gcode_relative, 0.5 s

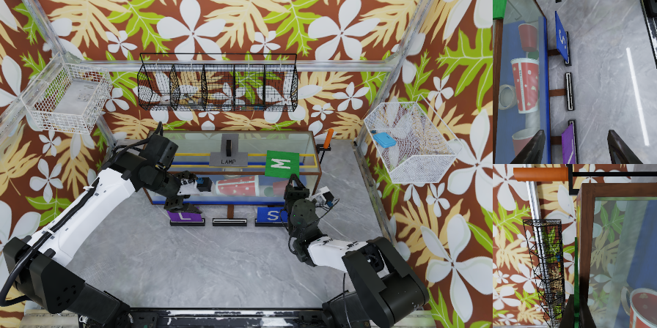R 383 -208 212, 100 -4 0, 0 0 -100, 3. L 275 78 250, 7 -60 -79, -98 10 -17, 56. Camera -118 -54 895, 63 0 -77, -1 -100 0

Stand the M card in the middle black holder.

T1 G91 G1 X-52.1 Y-0.4 Z2.9 A-0.2 B0.0 C-0.1 S0.0
T2 G91 G1 X-16.6 Y-42.9 Z34.7 A-4.0 B-3.9 C-1.8 S56.5
